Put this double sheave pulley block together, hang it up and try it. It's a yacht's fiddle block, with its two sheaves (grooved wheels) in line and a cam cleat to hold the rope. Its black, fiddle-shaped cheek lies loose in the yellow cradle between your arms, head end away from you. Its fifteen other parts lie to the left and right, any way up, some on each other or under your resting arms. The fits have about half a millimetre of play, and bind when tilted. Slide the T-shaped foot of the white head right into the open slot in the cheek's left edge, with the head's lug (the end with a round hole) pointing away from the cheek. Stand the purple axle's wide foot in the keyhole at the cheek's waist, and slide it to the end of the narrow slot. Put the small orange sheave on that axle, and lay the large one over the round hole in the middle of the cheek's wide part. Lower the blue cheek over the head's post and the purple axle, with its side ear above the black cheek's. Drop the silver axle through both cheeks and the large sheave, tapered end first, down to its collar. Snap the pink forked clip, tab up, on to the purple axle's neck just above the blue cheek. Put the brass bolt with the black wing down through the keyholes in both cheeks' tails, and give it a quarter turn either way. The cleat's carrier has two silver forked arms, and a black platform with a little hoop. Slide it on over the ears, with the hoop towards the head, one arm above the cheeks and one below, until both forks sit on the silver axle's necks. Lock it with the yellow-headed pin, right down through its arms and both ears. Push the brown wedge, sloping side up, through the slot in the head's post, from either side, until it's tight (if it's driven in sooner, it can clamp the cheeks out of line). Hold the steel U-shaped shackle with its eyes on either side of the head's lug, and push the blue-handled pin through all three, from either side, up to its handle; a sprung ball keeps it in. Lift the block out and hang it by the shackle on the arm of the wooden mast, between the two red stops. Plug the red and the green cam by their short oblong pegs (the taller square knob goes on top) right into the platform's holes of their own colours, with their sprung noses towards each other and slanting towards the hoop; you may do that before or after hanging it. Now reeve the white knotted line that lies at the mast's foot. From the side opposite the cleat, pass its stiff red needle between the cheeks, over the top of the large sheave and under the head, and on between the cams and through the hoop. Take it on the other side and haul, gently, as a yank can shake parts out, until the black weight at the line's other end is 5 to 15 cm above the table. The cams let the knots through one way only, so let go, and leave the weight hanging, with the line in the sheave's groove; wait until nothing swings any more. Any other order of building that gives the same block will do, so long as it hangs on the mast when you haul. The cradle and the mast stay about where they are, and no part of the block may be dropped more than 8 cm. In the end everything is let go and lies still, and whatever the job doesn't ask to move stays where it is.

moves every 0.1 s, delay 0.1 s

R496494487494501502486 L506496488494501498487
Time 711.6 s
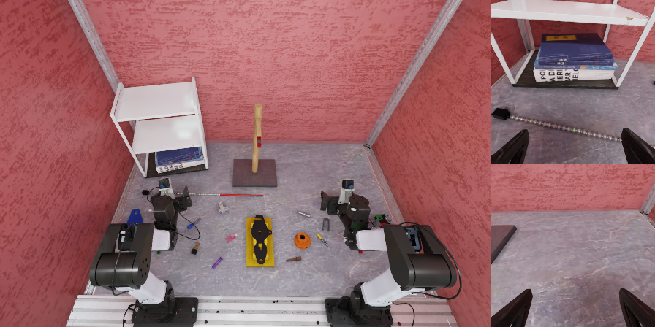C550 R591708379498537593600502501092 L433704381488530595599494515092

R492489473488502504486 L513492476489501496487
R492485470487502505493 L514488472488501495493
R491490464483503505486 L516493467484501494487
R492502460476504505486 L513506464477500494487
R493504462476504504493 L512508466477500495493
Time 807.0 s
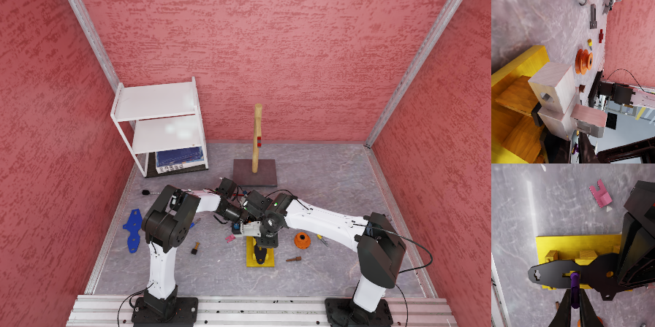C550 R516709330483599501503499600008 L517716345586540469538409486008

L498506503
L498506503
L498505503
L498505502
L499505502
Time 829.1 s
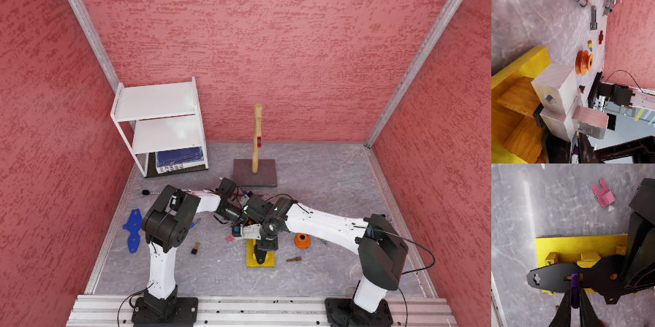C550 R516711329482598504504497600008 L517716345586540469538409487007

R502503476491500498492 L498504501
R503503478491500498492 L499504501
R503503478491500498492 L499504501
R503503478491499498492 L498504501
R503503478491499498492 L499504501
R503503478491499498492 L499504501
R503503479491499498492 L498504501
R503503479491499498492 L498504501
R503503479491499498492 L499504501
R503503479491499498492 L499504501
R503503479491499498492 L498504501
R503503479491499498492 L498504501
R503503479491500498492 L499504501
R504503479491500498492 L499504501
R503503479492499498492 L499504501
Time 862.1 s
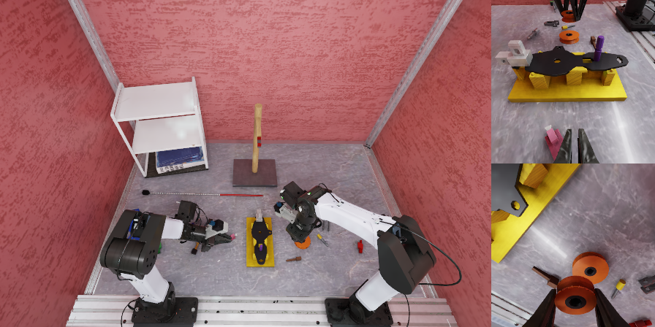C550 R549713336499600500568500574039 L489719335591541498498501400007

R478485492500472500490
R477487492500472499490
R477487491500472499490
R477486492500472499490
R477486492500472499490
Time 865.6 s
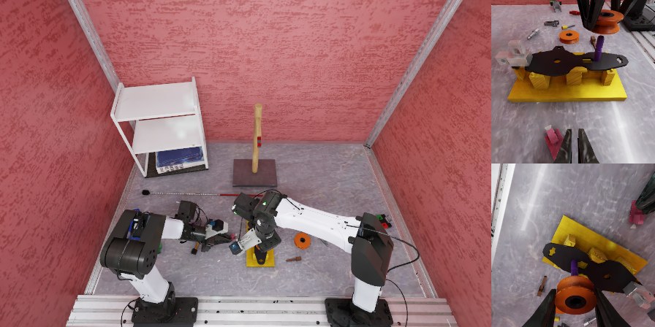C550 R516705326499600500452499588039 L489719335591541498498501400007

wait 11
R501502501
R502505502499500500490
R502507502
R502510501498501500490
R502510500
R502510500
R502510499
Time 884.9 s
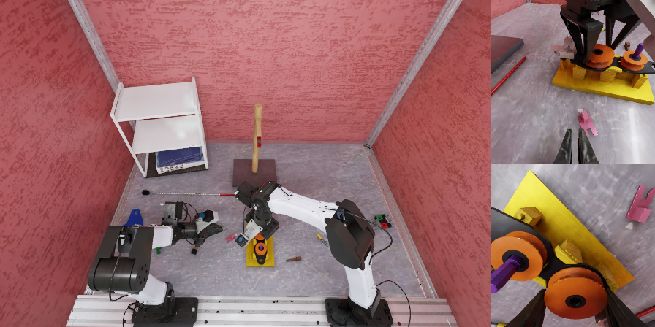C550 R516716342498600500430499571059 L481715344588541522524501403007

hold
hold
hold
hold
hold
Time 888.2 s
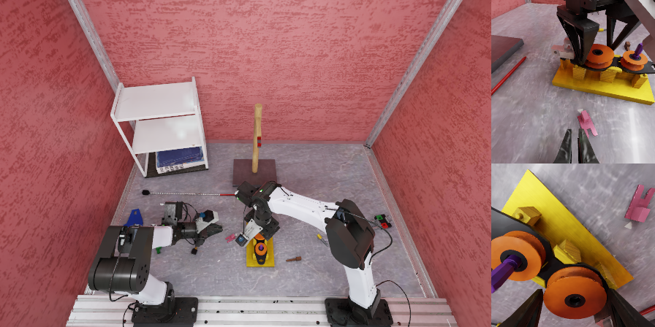C550 R516717342498600500430499571068 L481715344588541522524501403011

R500480499 L468503498488481509528
R500472500 L464507496485479510519
R500467501501505505500 L463511494482478510528
R502465500500509508500 L462514493480477510519
R504469500500515512500 L463514492479477510510
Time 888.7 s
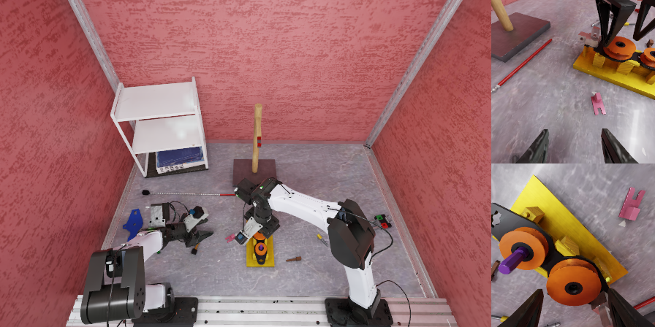C550 R516712342497600499430499572068 L469713345578550538546495411057

R504472500501520516500 L462513492480477510500
R503479499501522518500 L461511493480477510500
R498483502501524520500 L459508495481477510500
R493484505501524522500 L458506497481477510500
R492483508501524524500 L458505497481477510500
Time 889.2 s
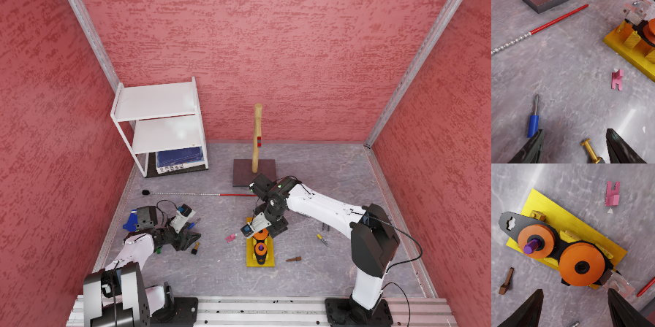C550 R521707341481598500452490587068 L453715343558567546572484433062

R491481508501523525500 L457505495481477509500
R490479509501523525500 L457505494481478509500
R489477510501523526500 L455505494481478509500
R489477510500522527500 L455506493480478509500
R490477510499521527500 L454507492478478509500
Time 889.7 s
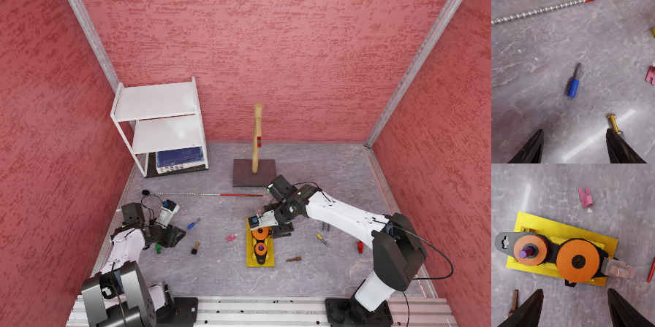C550 R523706341462592505478485596068 L439716343540580545588480456062

R490476511499521528500 L454507491478479509500
R489475511499520529500 L452506491478479509500
R490474511499519529500 L451506490478479509500
R490472511499518530500 L450506489477479510500
R490470512499517531500 L450506488477480510500
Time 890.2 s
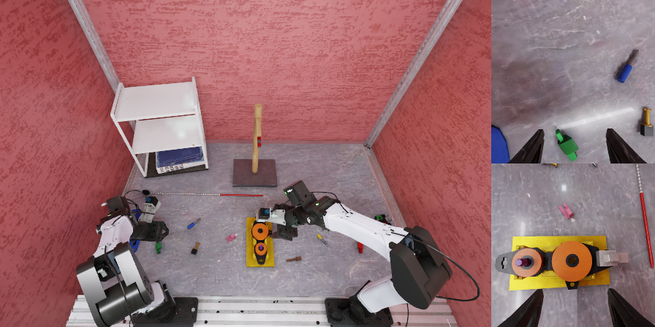C550 R525705342440579514510490599068 L420717343521592532598482488062

R490469512498515531500 L449506487476481510500
R491468513498514532500 L448505486476481510500
R490469512500510525500 L463504487481486508500
R491468511501508525500 L465504486482487508500
R491467511502507524500 L467503486482488507500
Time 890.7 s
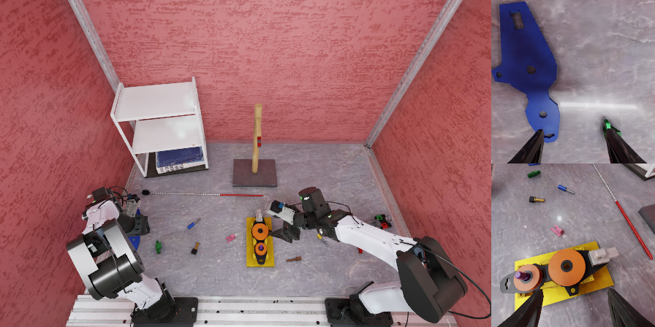C550 R525703343424562520528503596068 L404718342507599515599492510062

R494470509501506523500 L465503488482488507500
R495469509500506525500 L474502490486492506500
R496466510500506529500 L487502489490495504500
R499464510499505532478 L494502489492497502500
R499462510498503533478 L495502491494498502500
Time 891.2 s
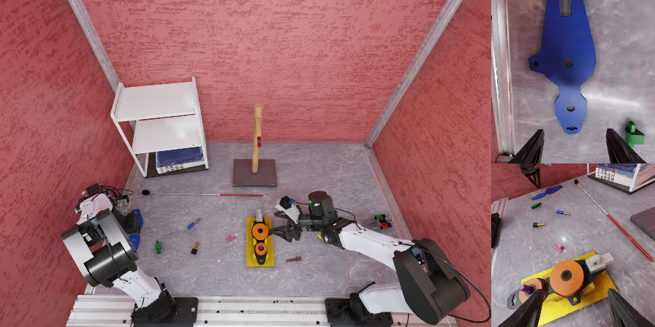C550 R527702344415546524535516592062 L396718341501600505598498519062

R499460510498499532488 L495501493495498502500
R499461507499497530500 L496501494495499502500
R499462505501496526500 L496501495496499501500
R499464502503494522500 L497501497497499501500
R500465502503493519500 L498501499
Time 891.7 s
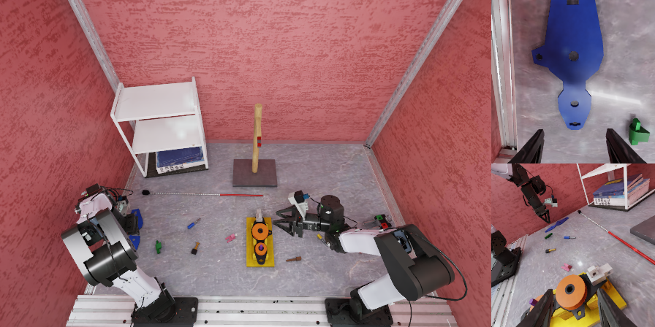C550 R529697347405521524530537588046 L395719339500600501598500521062

R502467502503492518500
R503470501502492516500
R501473499504494512500
R500474499506496509500
R499476499508498506500
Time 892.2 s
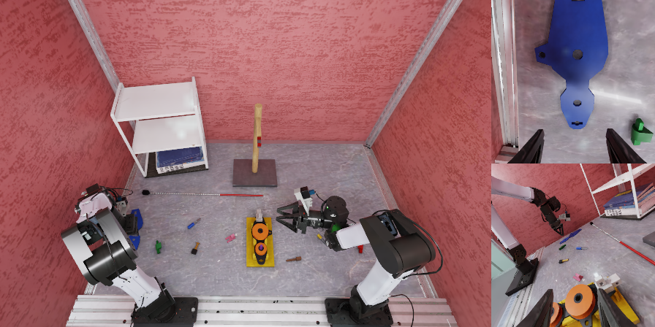C550 R530692348401505516516545588046 L395719339499600500598501521062

R499482501507500504500
R499486502505500503500
R500487503505501503500
R500488503505501502500
R500491503504501502500
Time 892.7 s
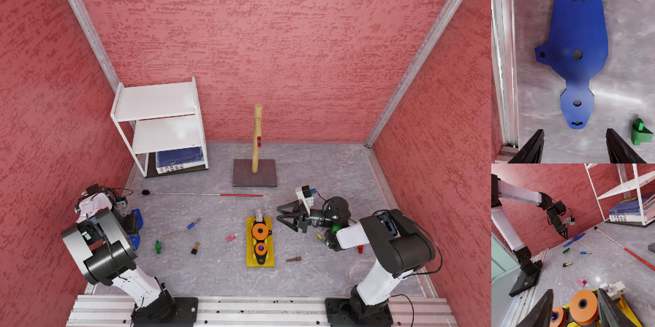C550 R530690347401502515514543589046 L395719339499600500598501521062

R500493502503501501500
R500494502
R500496502
R500497501
R500498501
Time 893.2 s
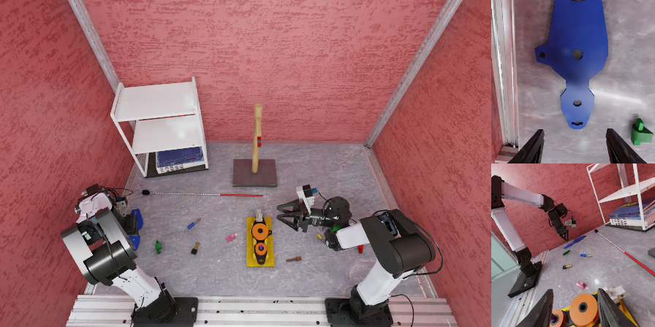C550 R530688347401501515514541590046 L395719339499600500598501521062

hold
hold
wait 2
L503509501
L505516502
L505517501
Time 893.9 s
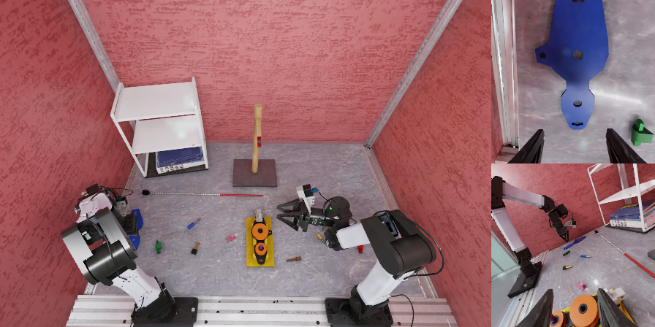C550 R530688347401500515514540590046 L395719339499600500598501522062

L506519498
L504518499
L504515498
L504514498
L503513498
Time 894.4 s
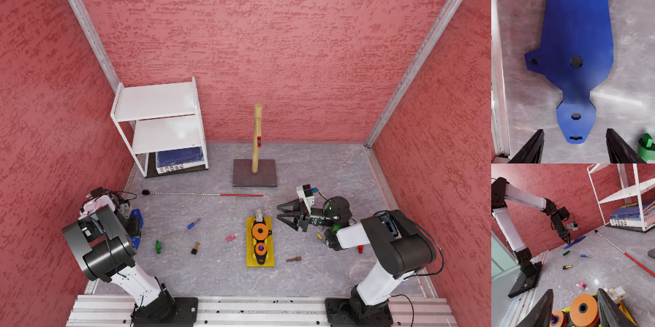C550 R530688347401501515514541590046 L395724340499600500598501522062

L503513498
L504514498
L504514497
L504514497
L504511497
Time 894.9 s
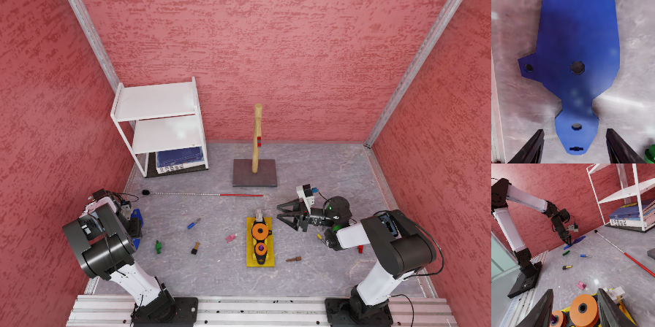C550 R530688348401501515514541590046 L395728340499600501598501522062

L504508497
L504506497
L505505496
L505504496
L503502498
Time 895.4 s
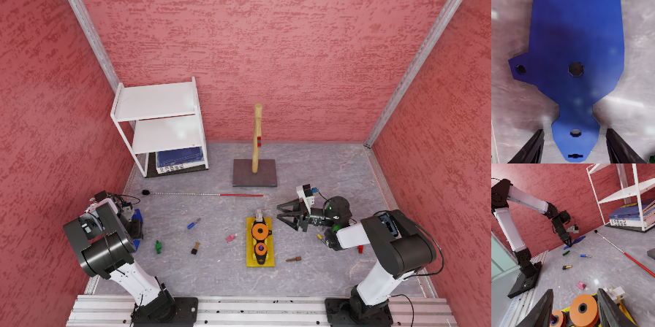C550 R530688348401501515514541590046 L396730340499600501598501522062

L502502499
L502502499
L502502498
L502502498
L503502498
L503502498
L503502498
L503502498
L503502498
L503502498
L503502498
L503502498
L503502498
L503502498
L503502498
L503502498
L503502498
L503502498
L503502498
L503502498
L503502498
L503502498
L503502498
L503502498
L503502498499501499473
L503502498499501499473
L501501497499500500486
L499501497499500500491
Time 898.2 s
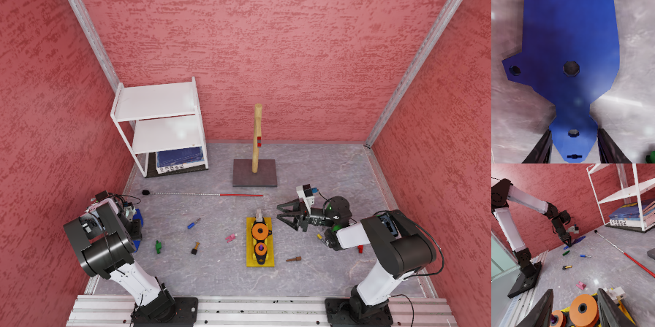C550 R530688348401501515514541590046 L397730340500600501598500521045

L499501497499500500491
L499501497499500500491
L499501497
L499501497
L499501498
L499501498
L499501498
L499501498
L499501498
L499501498
L500501498
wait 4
L503491498
L506481498
L508472498
L510462498
L505465501
L499472505503499503490
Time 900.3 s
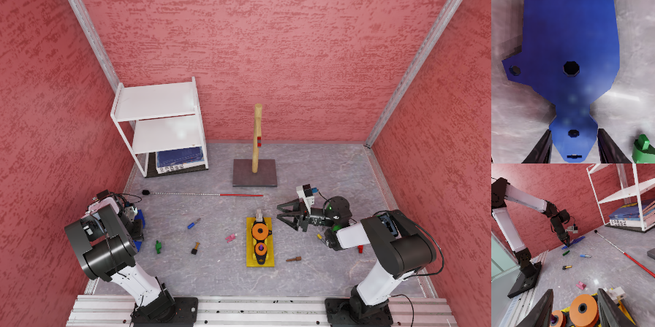C550 R530688348401501515514541590046 L400726338502600498598498521045

L497481504502499503490
L497484504502499502490
L496484505503499503490
L496484506503500503490
L496486507503500503490
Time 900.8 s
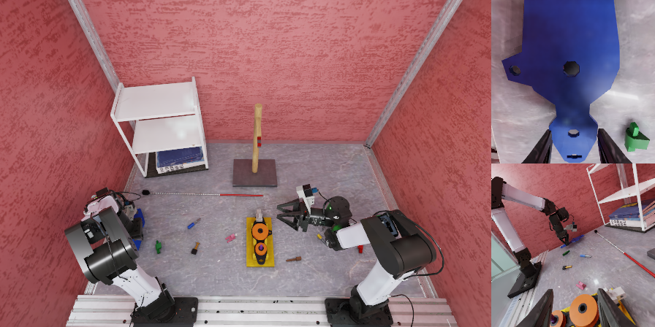C550 R530688348401501515514541590046 L400723338502600498598499521045

L496490506502500502490
L498496502
hold
hold
hold
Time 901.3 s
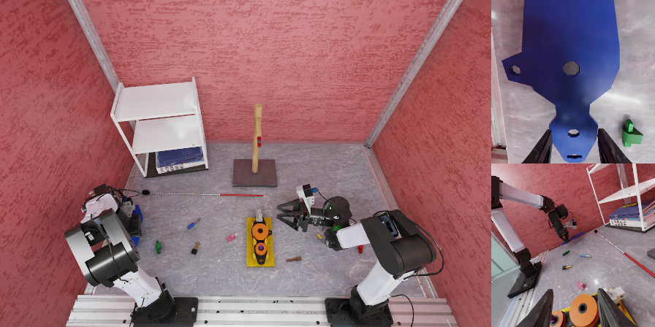C550 R530688348401501515514541590046 L399720339500600500598500521045

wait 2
L511491502506500500490
L523482503512500499490
L537481504518501497490
L546486506522501495490
L537497506517501494490
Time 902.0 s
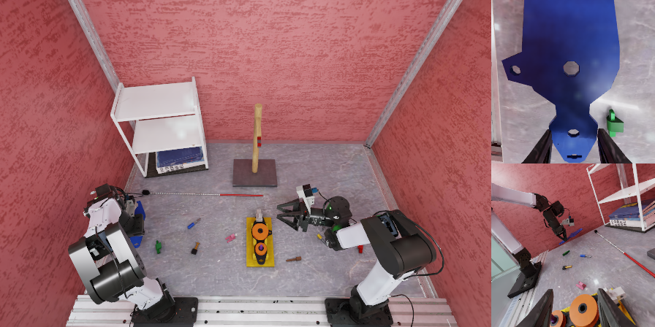C550 R530688348401501515514541590046 L408713338499599514598498520045

L537500509517502493490
L537499513520503492490
L532499512517503493490
L535495513519504492490
L538494515521505491490
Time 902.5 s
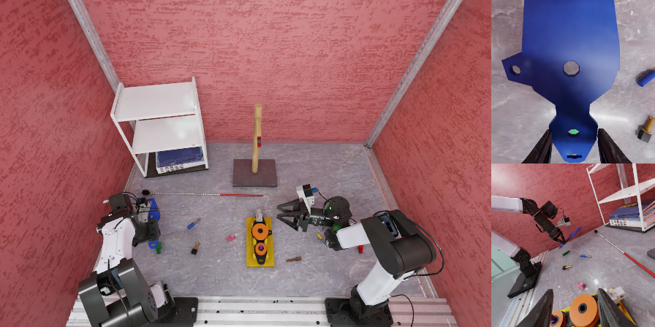C550 R530688348401501515514541590046 L421712339506594532598488515045

L533497512517505492490
L535494512518507491490
L537492515520508489490
L532495512516507491490
L535493512517509490490
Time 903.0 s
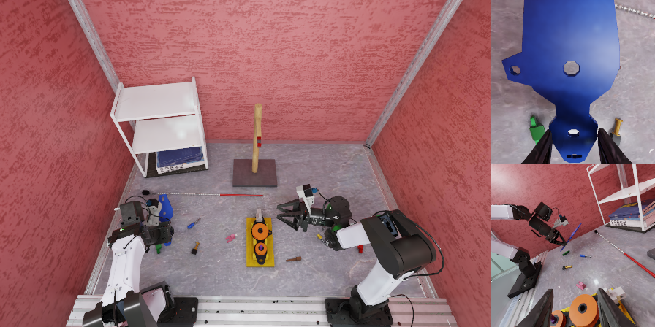C550 R530688348401501515514541590046 L433711340517586547598478505045

L538491514519511489490
L545491513520514486490
L548488513521516485490
L547485515521517484490
L548485514521518484490
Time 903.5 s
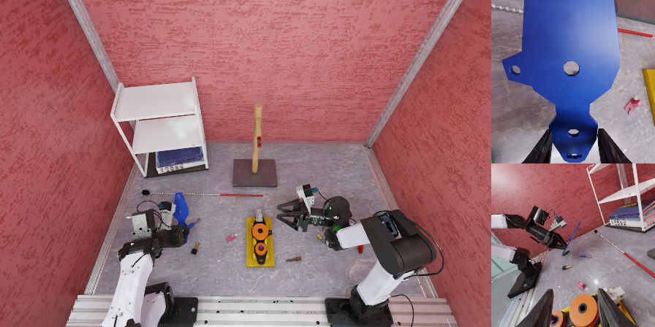C550 R530688348401501515514541590046 L450709341538572559592465484045

L547483514520518484490
L548481513520519484490
L547479513520520484490
L547480512520521484490
L546479511519521484490
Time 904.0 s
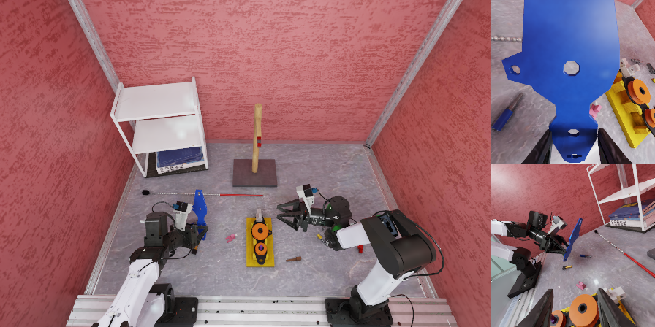C550 R530688348401501515514541590046 L466707343560555559580455461045

L546479510519522484490
L546476509519523484490
L547473508521523483490
L547472506521524483490
L546471504520524483490
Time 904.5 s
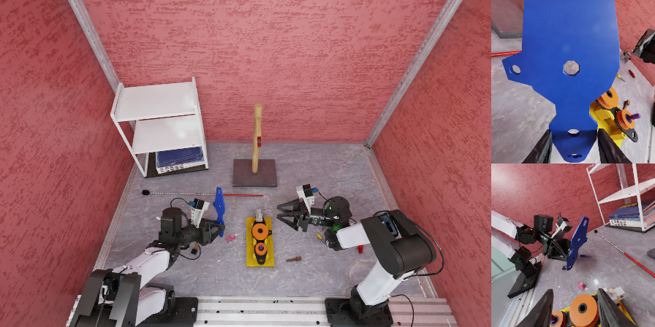C550 R530688348401501515514541590046 L482707345581538544558447439045

L545469503520525484490
L546465505521525484490
L546465505522526484490
L545469502520526484490
L541474498517525485490
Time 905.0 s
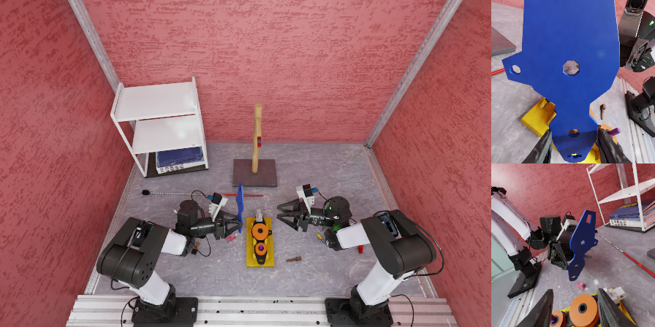C550 R530688348401501515514541590046 L500703347596519522529447421045

L536476496516523487490
L529479494514520489490
L517484494511514492490
L513489493509512494490
L512493493508510495490
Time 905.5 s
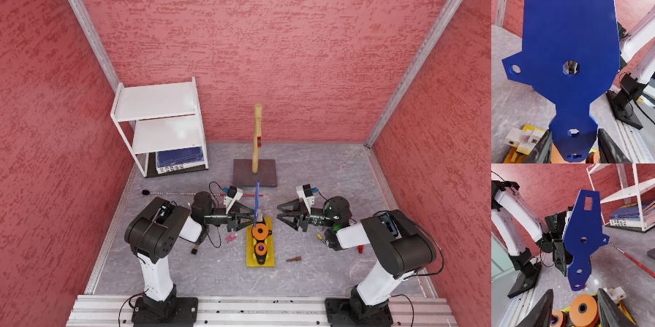C550 R530688348401501515514541590046 L512697347600505501503454411045

L514495494507510496490
L512497495506509496490
L510498496506509496490
L509498496506508496490
L510498495506508497490
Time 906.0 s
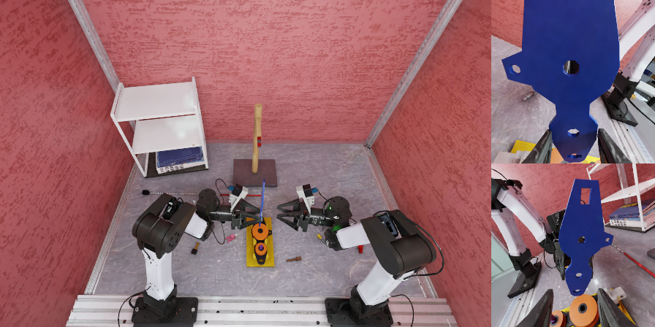C550 R530688348401501515514541590046 L517695348600502492494457410045

L509498494506508497490
L506499495505506497490
L503502496504504498490
L501503496503503499490
L501502496504503498490
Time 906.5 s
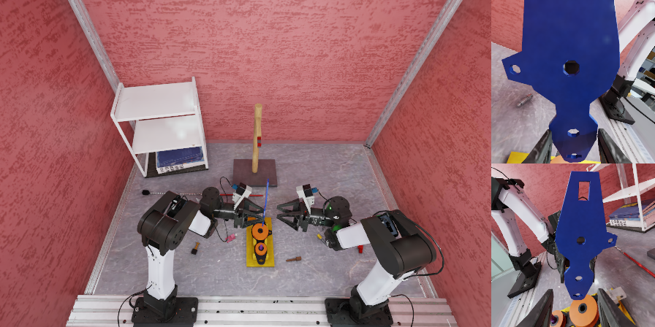C550 R530688348401501515514541590046 L519694347599501488489458410045

L501502496504503498490
L501502496504502498490
L501501496503502499490
L500499498503501499490
hold
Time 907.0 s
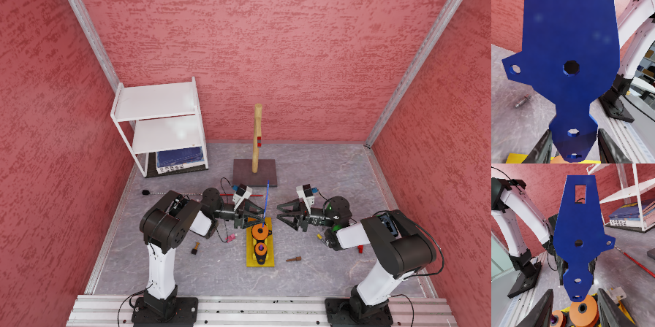C550 R530688348401501515514541590046 L519695346599500486487460409045

hold
hold
hold
L500502500
hold
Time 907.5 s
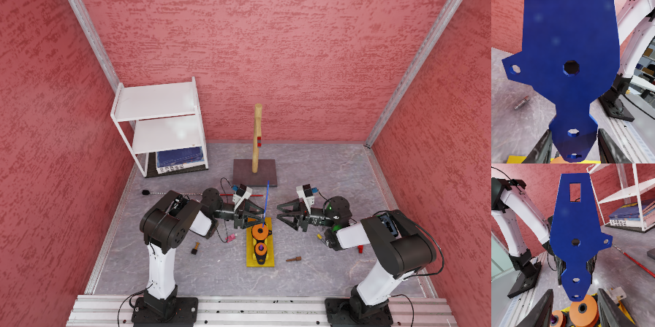C550 R530688348401501515514541590046 L519694346599500485486462408045

hold
hold
R495499501
R489499501501498500500
R486498503501499500504
R485499505
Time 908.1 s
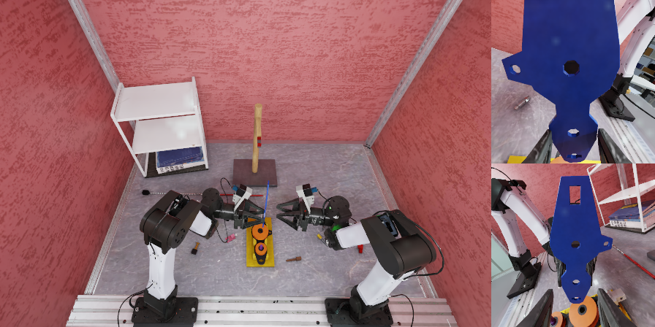C550 R528686348401500514513539591047 L519694346599500485486463408045

R485503505
R486506506498500499500
R490508505497500499500
R491509505497501498500
R490509504497501498500
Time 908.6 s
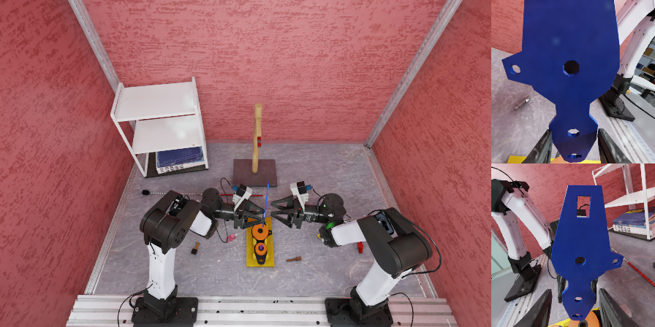C550 R524685349401499513512537592049 L519694346599500485486463408045

R489508503497501498500
R489507503497501499500
R490509504497501499500
R490509504497501499500
R492508504497501499500
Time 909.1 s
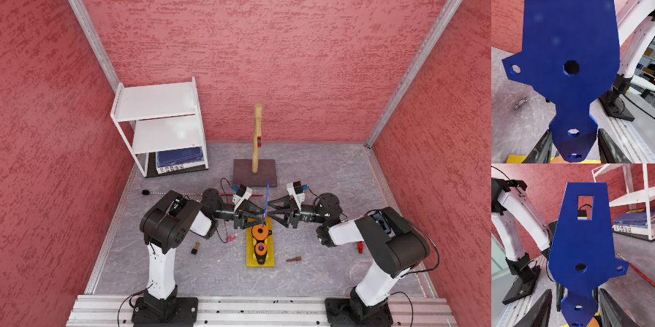C550 R521685349401499513512538592049 L519695346599500485486462409045

R495506503
R496506503
R496506502
R496506502
R496506502
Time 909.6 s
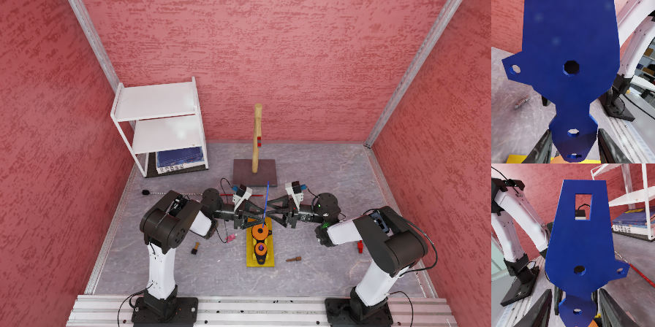C550 R520686350401499514513538592049 L519695346599500486487462409045

R497506501
R497505500
R498504499 L500498499
R498503499 L500498498
R498503498 L501497498
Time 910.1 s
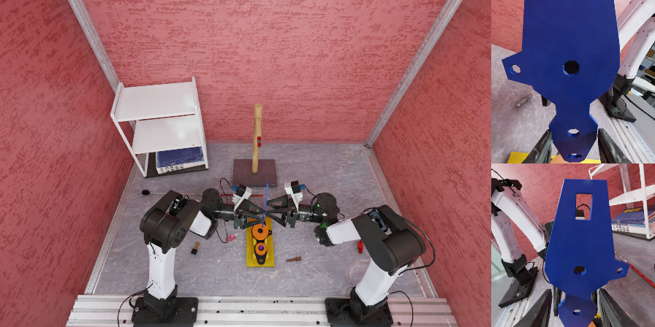C550 R520686351401499515514538591049 L519695347599500487488461409045

R499503498 L501497498
R499503498 L501498498
R499503498 L501498498
L500498500
R504496502 L498498504
R504496502 L498498505
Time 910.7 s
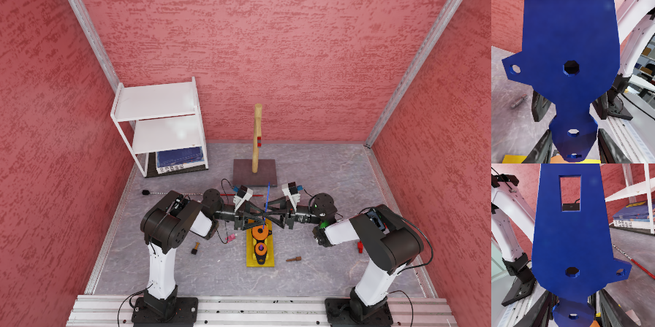C550 R519688350401501514513541590049 L519695345599500484485461409045

R503496501 L499499504
R502496501 L500499503
R502496501 L500499503
R502496501 L500499503
R501496500 L500499502
R500496499 L500499502
R500496499 L500499502
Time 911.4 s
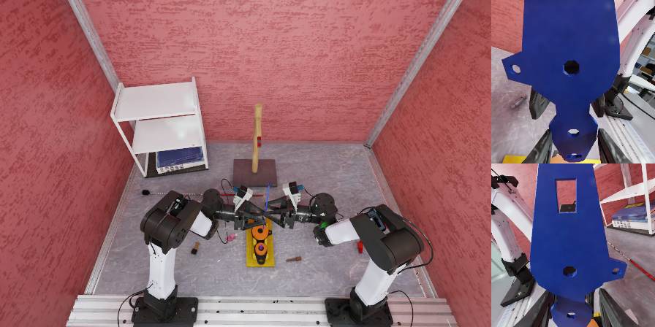C550 R519688350401501514513540590049 L519695345599500484485462409045

R500497499 L500499502
R500497499
R500498499
hold
hold
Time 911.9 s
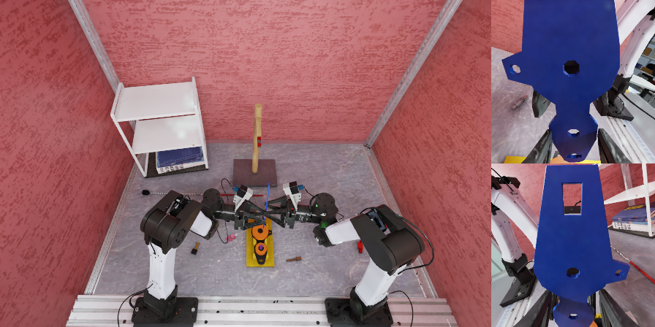C550 R519687350401500514513539591049 L520695345599500484485462409045

hold
R500501499500499500470
R500501499500499500470
R500500500500500500482
R500500501500500500487 L500502498
